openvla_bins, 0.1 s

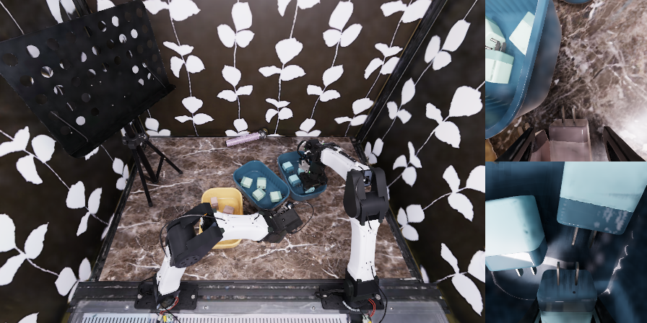R 294 118 991, -1 65 76, 97 -19 17, 41. L 114 245 888, 10 10 99, 76 63 -14, 72. Camera 867, 1 -64 -77

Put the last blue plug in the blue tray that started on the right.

129 128 128 128 128 128 0 128 128 128 128 128 128 196
